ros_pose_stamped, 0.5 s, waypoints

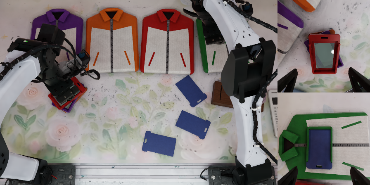R 469 -260 88, 7 -49 -87, -100 -5 -5, 90. L 272 249 84, 0 0 -100, -76 -65 -1, 90. Camera 1 -2 872, 30 1 -95, 0 -100 -1
right_pose: {position: {x: 0.4692, y: -0.2600, z: 0.0883}, orientation: {x: 0.696, y: -0.670, z: 0.202, w: 0.160}}
right_gripper: {position: 0.0898}
left_pose: {position: {x: 0.2718, y: 0.2495, z: 0.0837}, orientation: {x: -0.907, y: 0.420, z: -0.001, w: 0.003}}
left_gripper: {position: 0.0895}

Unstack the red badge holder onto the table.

right_pose: {position: {x: 0.4683, y: -0.2595, z: 0.0912}, orientation: {x: 0.698, y: -0.670, z: 0.202, w: 0.153}}
right_gripper: {position: 0.0858}
left_pose: {position: {x: 0.2715, y: 0.2490, z: 0.0815}, orientation: {x: -0.908, y: 0.419, z: -0.001, w: 0.002}}
left_gripper: {position: 0.0905}
